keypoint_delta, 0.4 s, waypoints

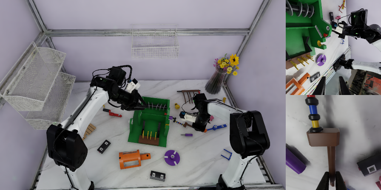R 317 854 461, 4 100 6, 47 -7 88, 9. L 6 619 444, 79 62 0, 61 -78 -15, 22. Camera 878, 0 77 64, 100 0 0

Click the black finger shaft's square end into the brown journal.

R500501497507500504498502488 L500500500
